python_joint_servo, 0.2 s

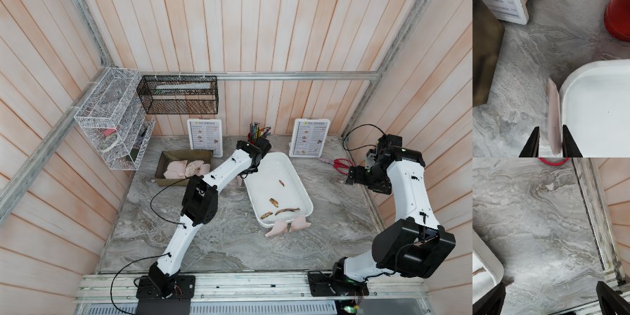R joints -21 87 85 -73 0 0, 294 -415 199, 24 -9 -97, -36 -93 0, 94. L joints -39 139 131 -70 -26 -49, 448 31 94, 42 22 -88, 23 -96 -13, 23. Camera -110 52 879, 63 0 -78, -1 -100 -1
right.servo_j([-0.361, 1.513, 1.483, -1.280, 0.007, 0.005])
right.gripper.move(0.094)
left.servo_j([-0.685, 2.429, 2.294, -1.220, -0.454, -0.851])
left.gripper.move(0.023)

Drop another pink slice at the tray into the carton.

left.servo_j([-0.683, 2.426, 2.283, -1.213, -0.447, -0.847])
left.gripper.move(0.022)
